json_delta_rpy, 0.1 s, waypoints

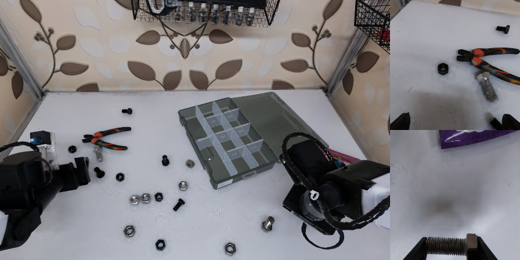R 229 -280 47, 28 -24 -93, -66 -75 -1, 50. L 363 313 62, 85 11 -52, 15 -99 5, 94. Camera 10 -13 571, 68 -2 -74, -3 -100 0

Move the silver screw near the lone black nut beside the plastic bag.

{"right": {"position": {"x": -19.5, "y": -25.3, "z": -0.9}, "rotation": {"roll": -1.8, "pitch": -0.7, "yaw": -16.7}, "grip": 0.40}, "left": {"position": {"x": 0.1, "y": 0.1, "z": 0.3}, "rotation": {"roll": 0.0, "pitch": -0.1, "yaw": 0.0}}}
